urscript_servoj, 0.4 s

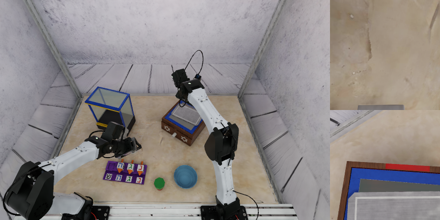R joints 23 124 129 -65 27 50, 506 -173 226, 60 -24 -77, -52 -84 -14, 60. L joints -25 78 45 -25 18 -43, 274 113 89, 32 -49 -81, 12 -83 55, 72. Camera -141 -46 879, 65 0 -76, 0 -100 0
servoj([0.4055, 2.1565, 2.2536, -1.1350, 0.4763, 0.8700]) # right
rq_move(90) # right
servoj([-0.4442, 1.3676, 0.7901, -0.4324, 0.3081, -0.7584]) # left
rq_move(57) # left

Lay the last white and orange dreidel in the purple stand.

rq_move(88) # right
servoj([-0.2559, 1.3247, 0.9382, -1.0868, 0.3417, -1.2740]) # left
rq_move(72) # left
